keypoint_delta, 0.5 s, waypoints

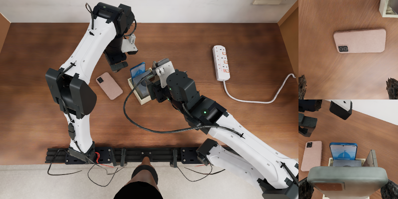R 34 559 286, -45 50 74, 85 0 52, 74. L -150 612 390, -25 97 5, 47 17 -87, 90. Camera 806, 1 94 34, 100 -1 0

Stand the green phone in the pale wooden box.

R497504501534496524463497480 L468529523573492495488517434
